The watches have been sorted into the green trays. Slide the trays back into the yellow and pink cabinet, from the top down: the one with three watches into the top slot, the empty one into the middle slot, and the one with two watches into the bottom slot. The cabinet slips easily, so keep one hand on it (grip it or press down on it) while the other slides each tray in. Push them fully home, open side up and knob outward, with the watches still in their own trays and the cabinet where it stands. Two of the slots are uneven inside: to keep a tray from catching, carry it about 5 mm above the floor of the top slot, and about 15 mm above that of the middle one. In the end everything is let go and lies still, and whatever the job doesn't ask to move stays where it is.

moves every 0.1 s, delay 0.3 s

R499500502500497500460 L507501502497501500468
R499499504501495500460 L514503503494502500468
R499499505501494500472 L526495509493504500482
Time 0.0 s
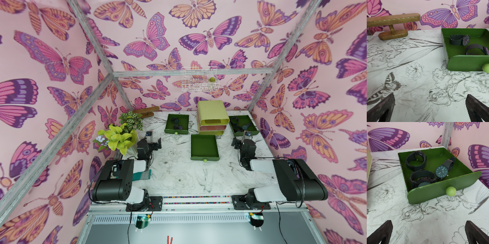C550 R604679360532540586595494468092 L442677363509537593600499491093

R502499505502493500492 L533483516495506500500
R502499505502494500500 L529478516498505500500
R502499505502494500500 L528476515498505500500
R501499505502493500500 L529478514497505500500
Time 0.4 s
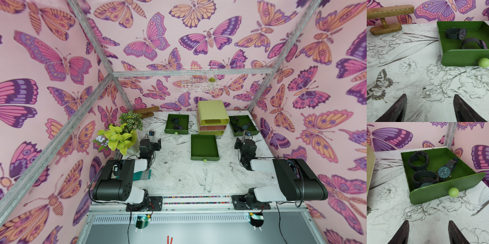C550 R603679360528540587596494472048 L447679364512543590599499488061

R501499505502493500500 L534474516498506500500
R501498504502494500500 L525478512499504500500
R500498504502494500500 L524479511499504500500
R502498505502493500500 L526480511498504501500
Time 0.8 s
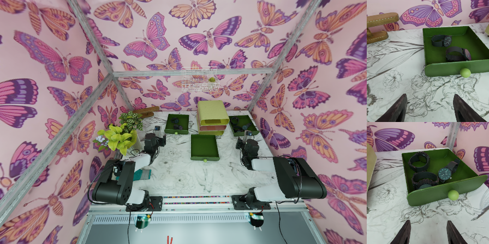C550 R605679361525539589597495475046 L457673369518544588598499481061

R504499505502493500500 L533473515499506500500
R503499505502494500500 L527478513500505500500
R502497506503493500500 L526483512498505500500
R503496507503492500500 L528488511495505501500
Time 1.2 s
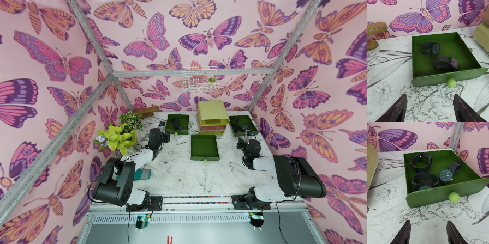C550 R606680362521539590598495480046 L466666373522545587597500475061

R506496507503492500500 L536483514496506501500
R503495507503494500500 L527484511497505500500
R502493509504493500500 L526485510497505501500
R503492510505493500500 L528487510496505501500
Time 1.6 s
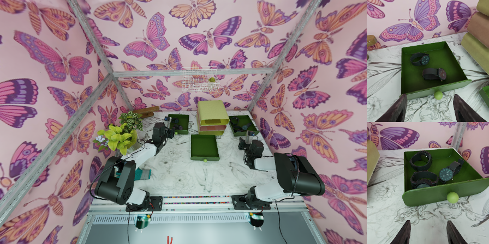C550 R609681362516540590599496484046 L475659377528545585595500469061

R508493510505493500500 L536482513496506501500
R505493509505494500500 L529486509497505501500
R504492509505493500500 L528486508497505501500
R504492509505492500500 L529488509496505501500
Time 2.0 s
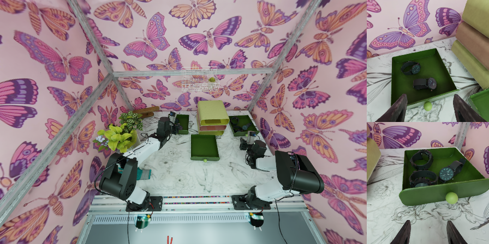C550 R611682362512540591599498488046 L483653381532546583593501464061

R508493509505492500500 L537484512496507501500
R509494509504492500500 L541481512496508501500
R508496508504491500500 L541482510496508501500
R507496508504491500500 L541484509496508502500
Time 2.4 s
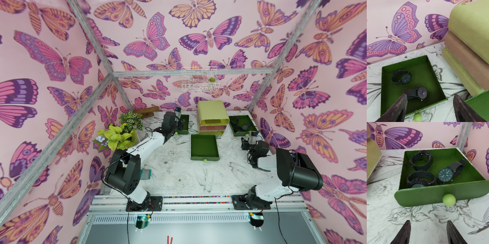C550 R613683363508538592600499492046 L493648384536547580591501458061

R507497507503492500500 L543488508495509502500
R507497507503492499500 L544491508495510502500
R507497507503493499500 L543493507495511502500
R507499506503493500500 L543496506495511502500
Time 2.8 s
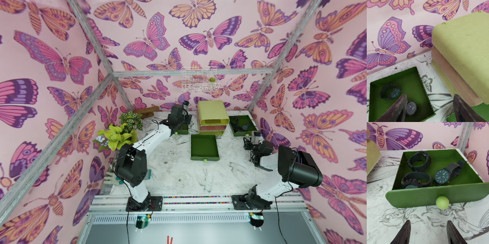C550 R617684364503537593600501497046 L505640389542548577588501452061

R507500505502494500500 L545497506496512502500
R507499505502494500500 L544499505496512502500
R504496505502495499500 L531503501497510502500
R503498505502495499500 L527505500497509502500
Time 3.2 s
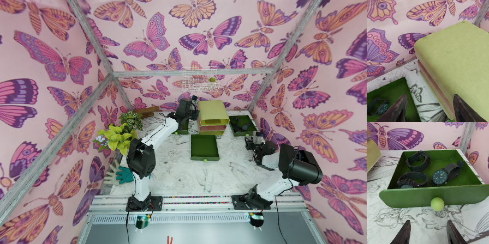C550 R620685365499537593600502501046 L518635393548549573584500445061

R502500503501496500500 L524505500498509501500
R503501503501496500500 L527501503500509500500
R504500503501497500500 L526502500500509500500
R503499504501497500500 L523502499500508501500
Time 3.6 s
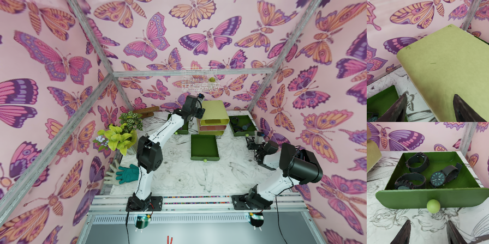C550 R622684366496535594600501504046 L527635395553551568579499439061

R502499504 L519502499500507501500
R503500503 L516501500501506500500
R504500503 L514501501501506500500
R506501503 L515501503501506499500
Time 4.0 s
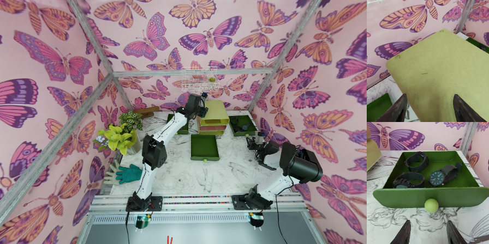C550 R623685366495535594600501505046 L533635397556550566576499435061

R506500503 L515500504502506499500
R505501503 L513502502501505499500
R502502502 L510503500501504500500
R501502502 L509501499501504500500
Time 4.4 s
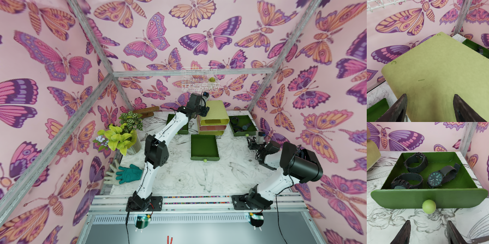C550 R624684366495534594600501505046 L536634398559549565575499433061

R500502502 L508500499501504500500
R500502502 L508500498501504500500
R500502502 L508501498501503500500
R500502501 L507502498
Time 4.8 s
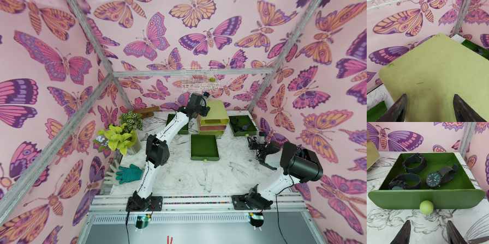C550 R625684366495534594600501505046 L537635399559548564574499433061

L506501499
L503500499
hold
hold
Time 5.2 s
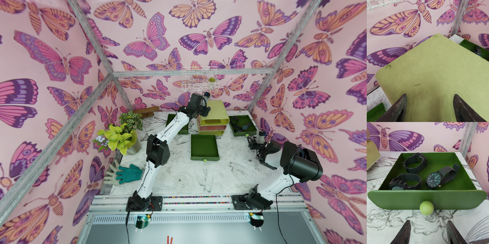C550 R625685367493534594600501506046 L538635399561548563573499431061

L499498500
L499498500
hold
L499499500
L499499500
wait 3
R500502504500501500500 L500504501
R499505508 L501509502
R498508513 L501511503
R498508516 L502509503
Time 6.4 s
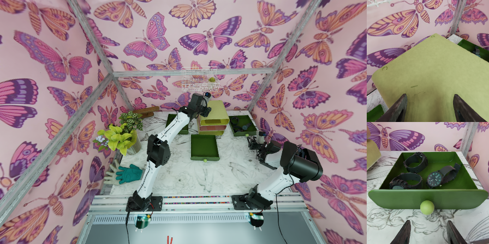C550 R625685367493535594600502507046 L539635399561548563572499430061

R496503514 L502504503
R497500514 L501507502
R498498513503502499500 L500509501
R499499514502502499500 L500510500
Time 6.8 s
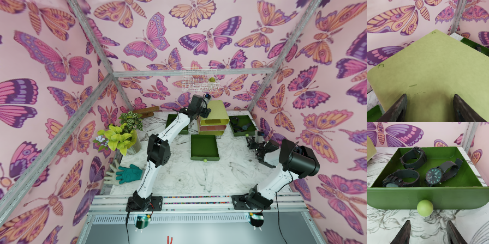C550 R625689369493537593600502507046 L539638399561548563572499430061

R498499511 L499511499
R498498511 L499513498497500502500
R498499510 L498516498496500502500
R498500510 L498517497496500502500
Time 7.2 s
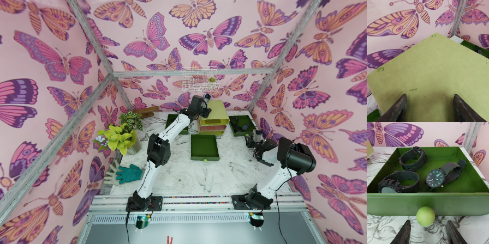C550 R625690373493536593600501507046 L540638400562545564572500430061

R498500507 L498518497496500503500
R498498505 L497520496495500503500
R498497503 L496520495494500504500
R497497503 L496520495494500504500
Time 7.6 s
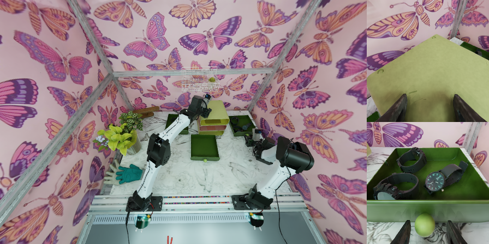C550 R625691375494536593600501506046 L541638401563543565572500430061

R497497503 L495520495494499504500
R497497503 L495520495494499504500
R498497502 L495520495493499505500
R500498501 L495520495493499505500
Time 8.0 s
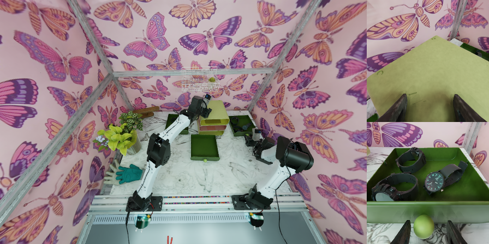C550 R625691375494536593600501506046 L541638401563542565571500430061

L495519495493499505500
L495519495493500505500
L496518495494500504500
L496517495494500504500
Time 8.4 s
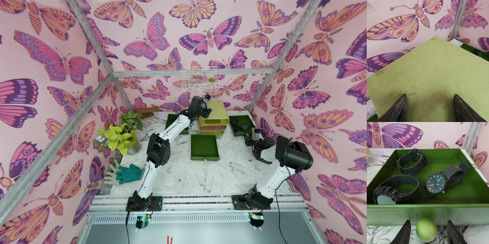C550 R624690376495536593600501505046 L541638401564541565571501430061

L496517496494500504500
L497517497495500504500
L498516498496500503500
L498516498496500503500
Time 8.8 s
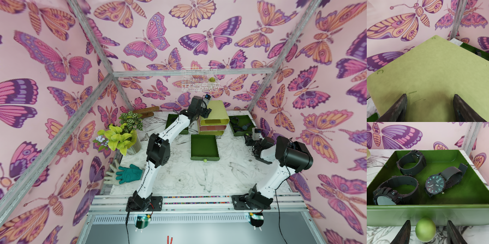C550 R624690376495535594600501505046 L541638401563542565572500430061

L498516498496500503500
L498515499496500503500
L498515499496500503500
L498515499496500503500
L498515499496500503500
L498515499496500503500
L498515499496500503500
L498515499496500503500
L498515499496500503500
L498515499496500503500
R499501500500500500460 L498515499496500503500
R499500500500500500460 L498515499496500503500
R499500500500500500474 L498515499496500503500
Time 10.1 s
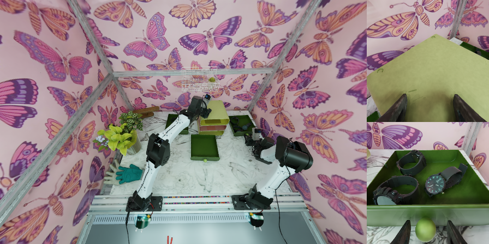C550 R624690376495535594600501505046 L540638400563543565572500430061

R500501499500500500477 L499515499496500503500
R500500500500500500477 L498515499496500503500
R499500500500500500477 L498515499496500503500
R502494500501502500490 L498515499496500503500
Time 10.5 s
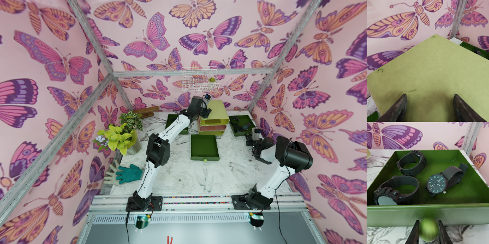C550 R624690376495535594600501505023 L540638400563543565572500430061

R504488500503503501490 L498515499496500503500
R503484493502507502490 L498515499496500503500
R502479486501511502490 L498515499496500503500
R497474475499513503490 L498515499496500503500
R494469469498513503490 L498515499496500503500
R497472478499510502490 L498515499496500503500
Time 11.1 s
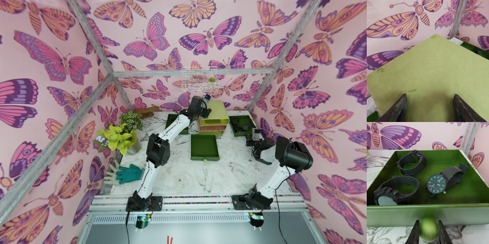C550 R624690375497535594600501502023 L540638400563543565572500430061

R496470478500509501490 L498515499496500503500
R494468477501508500490 L499515499496500503500
R493468477501507500490 L498515499496500503500
R491466475502507499490 L498515499496500503500
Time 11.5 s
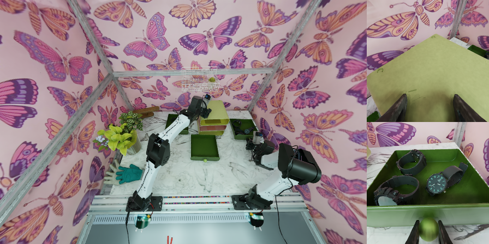C550 R621686364506541591600503492023 L540638400563543565572500430061

R492464475503507499490 L498515499496500502500
R493467480504506498490 L499515499496500502500
R493466479504506498490 L499515499496500502500
R492467476504507498490 L499515499497500502500
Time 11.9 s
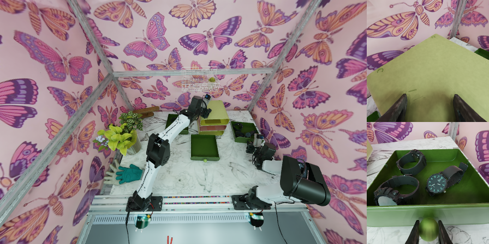C550 R617683354511547588599504485023 L540638400563543565571500430061

R494472480504506498490 L499515499496500503500
R494472478504506498490 L499515499496500502500
R494474475502506498490 L499515499496500502500
R490472467502506498490 L499515499497500502500
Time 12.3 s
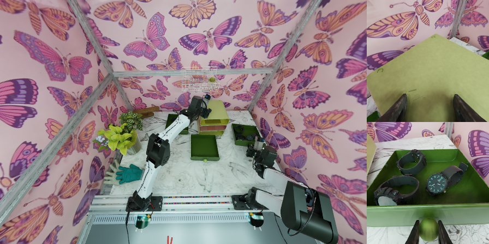C550 R613678345516548586598502481023 L540638400563543565571500430061

R489470464503506498490 L499515499497500502500
R490472462503507498490 L499515499496500502500
R491477460501507498490 L499515500496500502500
R493475460502507498490 L499515500497500502500
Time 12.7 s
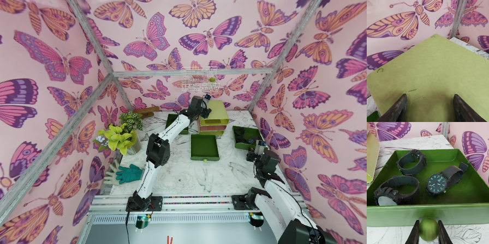C550 R609672336520548585597500477023 L540638400563543565571500430061

R495468460504507497490 L499515500497500502500
R500464473506507497490 L499515500497500502500
R497455477511505497490 L499515500497500502500
R495450479515503498490 L499515500497500502500
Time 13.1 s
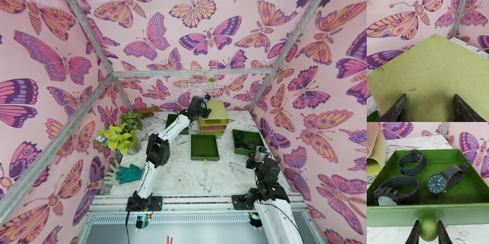C550 R603669324522549585597498476023 L540638400563543564571500430061

R487444484519499499490 L499515500496500502500
R486440490521497502490 L499515500497500502500
R485444496520497505490 L499515500497500502500
R484447500520498508490 L499515500497500502500
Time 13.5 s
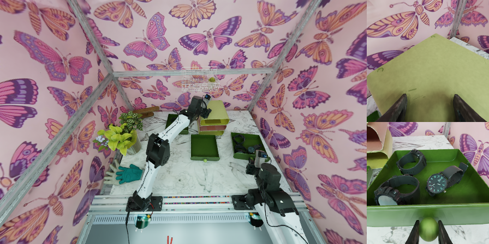C550 R598665316519548586598494481023 L540638400563543564571500430061

R479450503518497510490 L499515500496500502500
R474452506516496512490 L499515500496500502500
R480454508515499514490 L499515500497500502500
R477454508515500515490 L499515500497500502500
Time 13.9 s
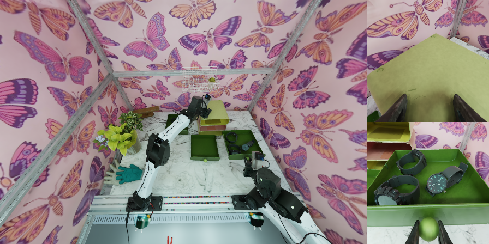C550 R586657315504540591600494499023 L540638400563543564571500430061

R474454508514499516490 L499515500497500502500
R470455507513498515490 L499515500497500502500
R480457507512500516490 L499515500497500502500
R486457507511502515490 L499515500496500502500
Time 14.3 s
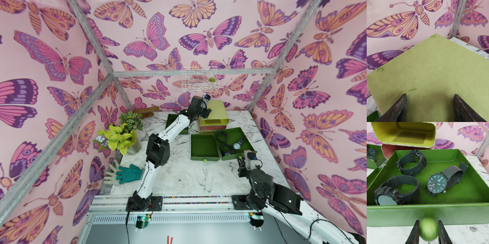C550 R575656315492539592599494512023 L540638400563543564571500430061

R488458507511503515490 L499515500496500502500
R487460506509502513490 L499515500497500502500
R487462506509501513490 L499515499497500502500
R491462506509502514490 L499515500497500502500
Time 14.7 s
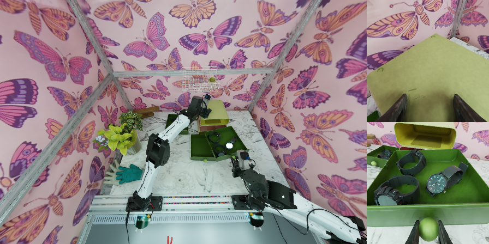C550 R567655316484538591598494520023 L540638400563543564571500430061

R495461506509503514490 L499515500497500502500
R494464505508502512490 L499515500496500502500
R494467504507502510490 L499515500496500502500
R493468504507501509490 L499515500497500502500
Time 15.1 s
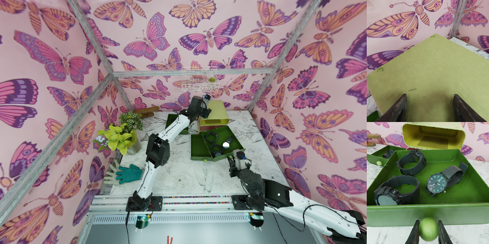C550 R562654316481538591597494523023 L540638400563543565571500430061

R493468504507501509490 L500515500497500502500
R495466505507502510490 L500515500496500502500
R496465505507502511490 L499515500496500502500
R497464505507502512490 L499515500497500502500
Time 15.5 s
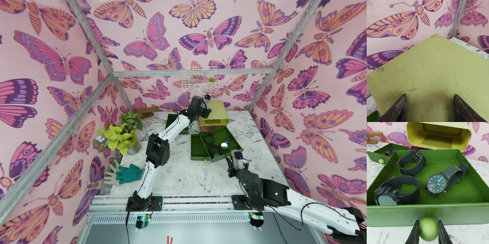C550 R560656316480539590597492525023 L540638400563543565571500430061

R498463504508502512490 L499515500497500502500
R498464505508503512490 L499515500496500502500
R499464505508503512490 L499515500496500502500
R499467504508503511490 L499515500497500502500
